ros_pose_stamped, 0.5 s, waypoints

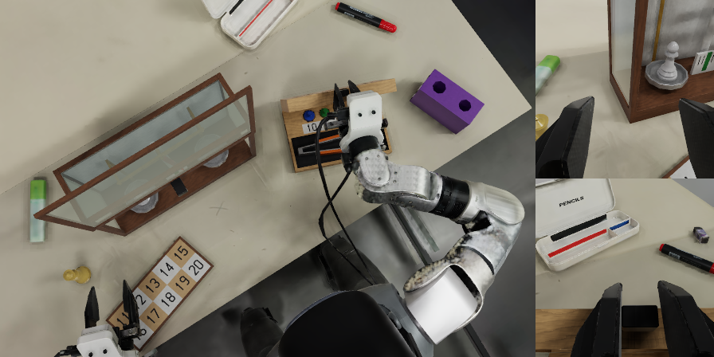R 330 -237 153, 90 -34 -27, -36 -93 -1, 18. L 260 250 131, 91 -34 -21, -35 -94 1, 46. Camera 151 26 952, 15 -10 -98, -54 -84 0
right_pose: {position: {x: 0.3301, y: -0.2367, z: 0.1528}, orientation: {x: 0.784, y: -0.149, z: 0.594, w: 0.104}}
right_gripper: {position: 0.0181}
left_pose: {position: {x: 0.2595, y: 0.2501, z: 0.1311}, orientation: {x: 0.767, y: -0.136, z: 0.616, w: 0.115}}
left_gripper: {position: 0.0455}

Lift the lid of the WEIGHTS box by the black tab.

right_pose: {position: {x: 0.3509, y: -0.2523, z: 0.1501}, orientation: {x: 0.803, y: -0.155, z: 0.566, w: 0.109}}
right_gripper: {position: 0.0120}
left_pose: {position: {x: 0.2595, y: 0.2500, z: 0.1312}, orientation: {x: 0.767, y: -0.136, z: 0.616, w: 0.115}}
left_gripper: {position: 0.0459}
